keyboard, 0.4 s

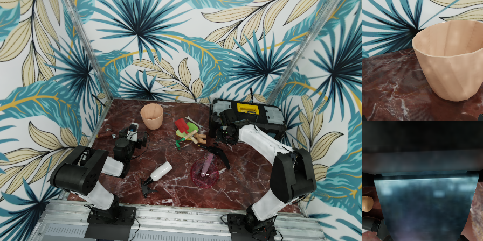R 252 712 460, 6 92 38, 98 1 -18, 55. L -222 699 495, 8 17 98, 97 20 -12, 95. Camera 817, 2 77 63, 100 -3 0

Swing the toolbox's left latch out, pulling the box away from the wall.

R> i3 x1
